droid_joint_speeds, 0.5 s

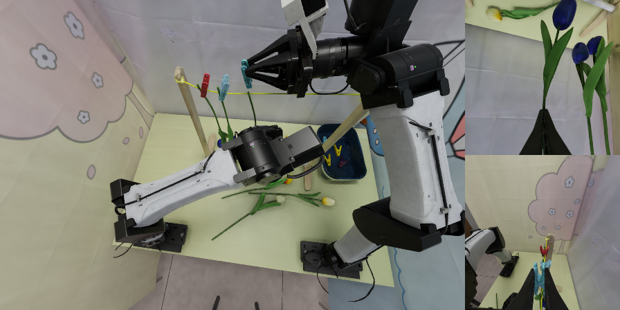R joints 25 111 139 -48 -70 -18, 319 17 494, -11 99 -11, 99 11 -1, 15. L joints -63 112 121 -76 -51 112, 310 -7 297, 80 14 -59, -22 97 -8, 3. Camera 58 9 730, 36 9 -93, 12 -99 -5

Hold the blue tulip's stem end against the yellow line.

[-0.01, -0.01, -0.05, -0.02, 0.00, -0.02, 1.00, 0.00, 0.00, 0.00, 0.00, 0.00, 0.00, 1.00]
